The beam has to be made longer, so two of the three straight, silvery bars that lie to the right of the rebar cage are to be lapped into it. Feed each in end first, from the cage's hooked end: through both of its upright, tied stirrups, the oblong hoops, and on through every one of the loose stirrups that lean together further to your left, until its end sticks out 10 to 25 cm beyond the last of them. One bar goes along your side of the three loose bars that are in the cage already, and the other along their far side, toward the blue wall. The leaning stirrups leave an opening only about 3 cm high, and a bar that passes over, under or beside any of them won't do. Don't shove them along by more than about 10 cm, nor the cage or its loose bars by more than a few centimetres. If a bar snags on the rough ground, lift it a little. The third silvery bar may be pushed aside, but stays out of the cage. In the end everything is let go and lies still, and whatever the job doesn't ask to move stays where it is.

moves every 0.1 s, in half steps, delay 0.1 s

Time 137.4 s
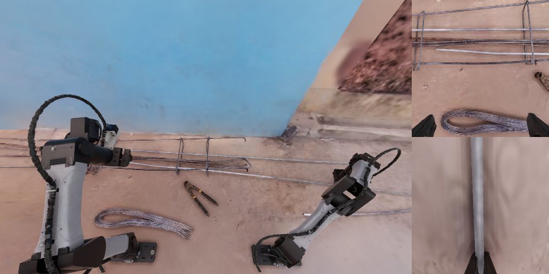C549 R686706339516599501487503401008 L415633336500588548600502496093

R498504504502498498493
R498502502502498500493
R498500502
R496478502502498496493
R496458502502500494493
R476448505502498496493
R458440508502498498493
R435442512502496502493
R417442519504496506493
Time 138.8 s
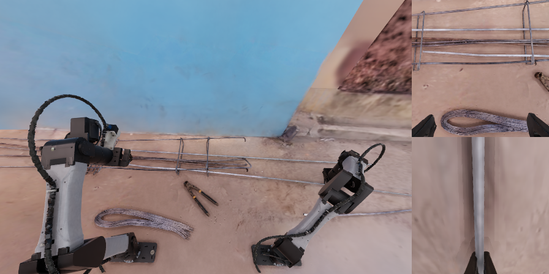C549 R670706339511599494488496401009 L415633336500588548600502496093

R395446530519496509493
R398444532518496507493
R400448532518496505493
R403450529518498503493
R405450527518498503493
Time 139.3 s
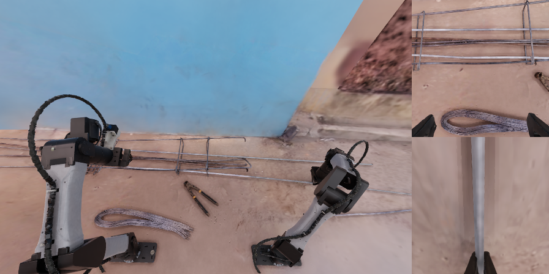C549 R652705342508600495490496401009 L415633336500588548600502496093

R407450525518500501493
R409450527518500501493
R409454525516500501493
R411456525516500501493
R411458521516500501493
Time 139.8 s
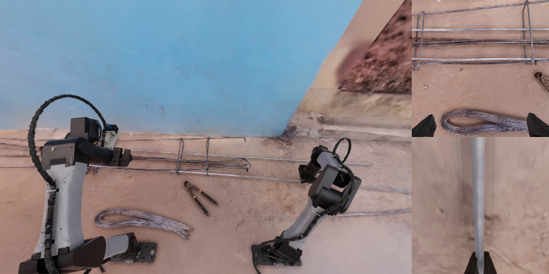C549 R636704344509600496491497400009 L415633336500588548600502496093

R411460517514502501493
R411460517514502501493
R411462519514502503493
R403464519514502503493
R397466518512502503493
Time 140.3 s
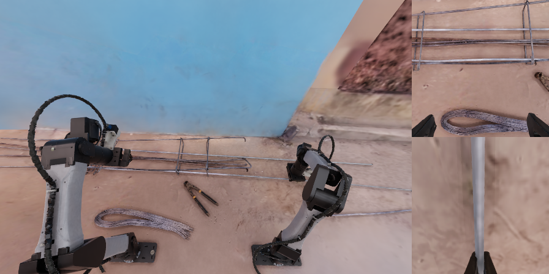C549 R620705346509600497492498400009 L415633336500588548600502496093

R387464518514502501493
R383462520514502501493
R383462520514504501493
R385462522514504503493
R387462518514504503493
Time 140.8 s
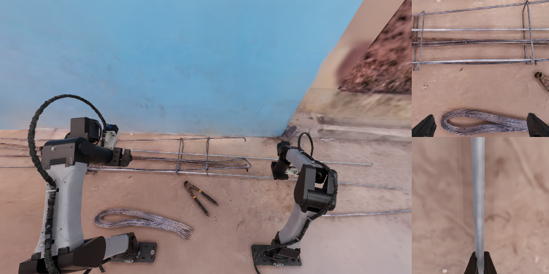C549 R599705350510600497494498400009 L415633336500588548600502496093

R389464514512506503493
R398466510512506503493
R410468505510506503493
R436482502510506503493
R458494500508506504493
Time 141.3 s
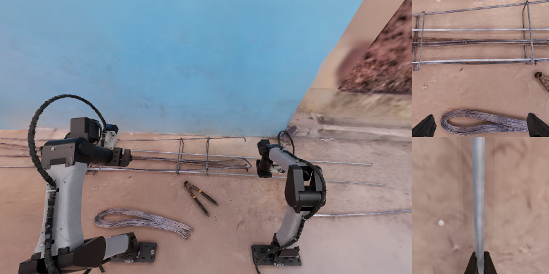C549 R581705352510599499494500400009 L415633336500588548600502496093

R476494499508506504493
R482492499508506504493
R482492497506506504493
R484492497506506506493
R482492497506506506493
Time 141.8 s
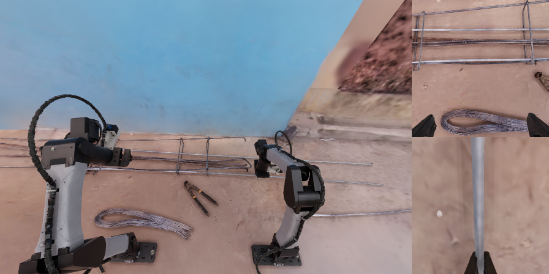C549 R580705352511599500494500400009 L415633336500588548600502496093

R482492497506506506493
R484494497504506504493
R486494499504504506493
R492494500502504504493
R498494502502504504493
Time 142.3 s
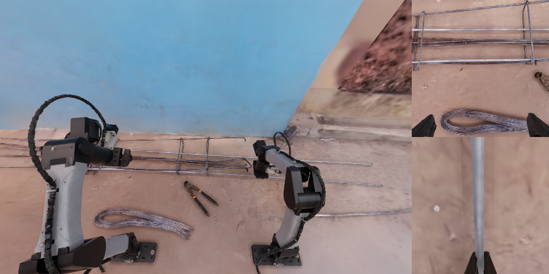C549 R578705351511599501494502400008 L415633336500588548600502496093

R498494502
R498494502
R498494502
R498494502
R498494504
R498494504
R498494504
R498494504
R498494504
R498494504
R498494506
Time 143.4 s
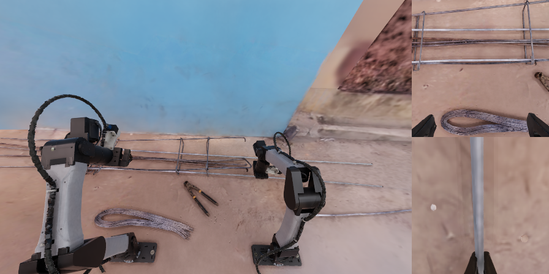C549 R578705351510600501493501400008 L415633336500588548600502496093

R500494506
R500494506
R500492506502500500540
R500488506502500500540
R518460503502494496537
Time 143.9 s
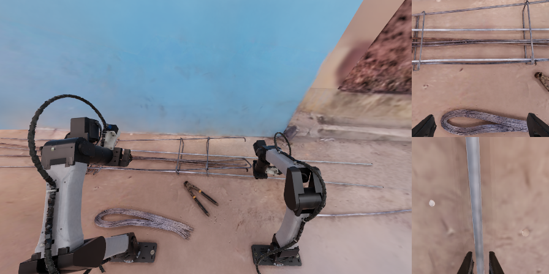C549 R575702353505600505487506401045 L415633336500588548600502496093

R537452488493488490511
R554442463485486487506
R563436444481484485500
R566436422477480485500
R567438410475476485500
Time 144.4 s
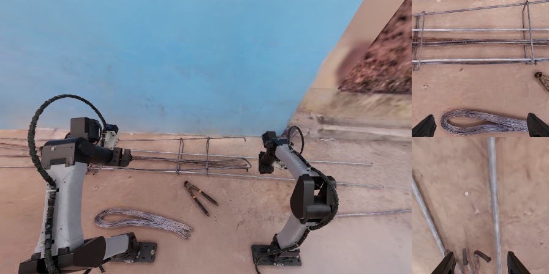C549 R581683354504599514481514403056 L415633336500588548600502496093

R569438406473476485500
R567438406471474486500
R548470427471474488500
R531504444471474488500
R518532461471474488500
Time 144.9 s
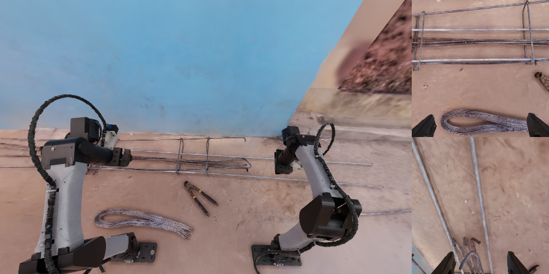C549 R590667343505599514480515403056 L415633336500588548600502496093

R516540471473474487500
R515538477475476487500
R515538479475476489500
R517536481477478489500
R515532485481482489500
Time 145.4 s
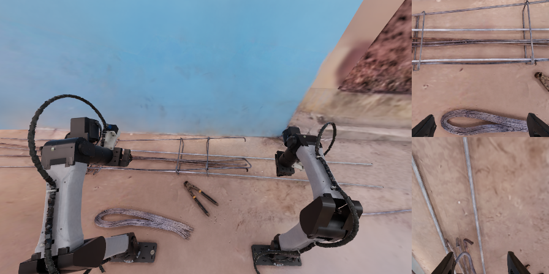C549 R590669341505600508485509402056 L415633336500588548600502496093

R512522491487486491500
R508508496494490494500
R506500500498494498500
hold
hold
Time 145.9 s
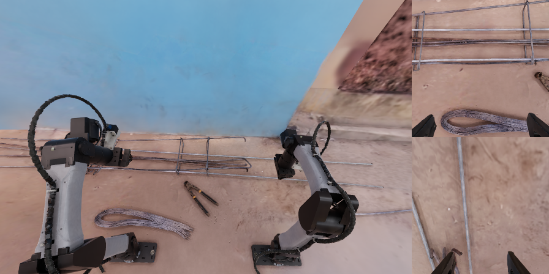C549 R592671339509600502492503400056 L415633336500588548600502496093

R498498504
R498498504
R498498504
R498496504
R498496504
R498496504
hold
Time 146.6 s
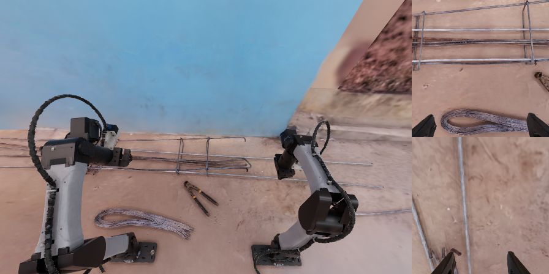C549 R592671340509600503492503400056 L415633336500588548600502496093

hold
hold
hold
hold
hold
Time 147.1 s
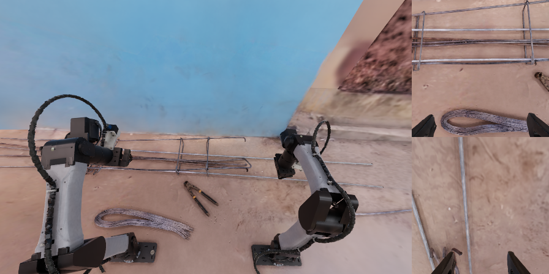C549 R592671340509600503492504400056 L415633336500588548600502496093

hold
hold
hold
hold
hold
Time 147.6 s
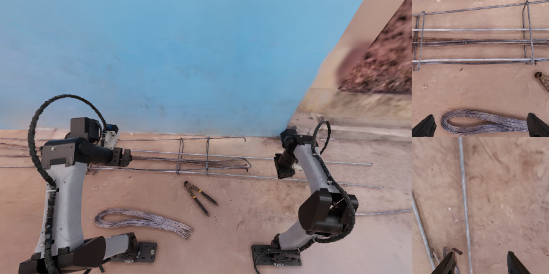C549 R592671340508600503492504400056 L415633336500588548600502496093

hold
hold
hold
hold
hold
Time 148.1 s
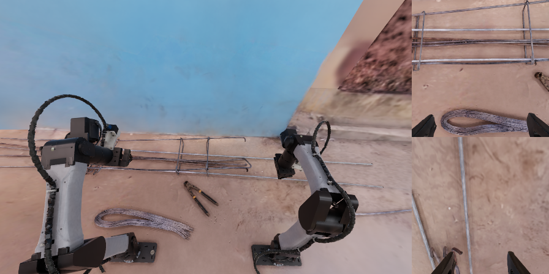C549 R592671340508600503492504400056 L415633336500588548600502496093

done
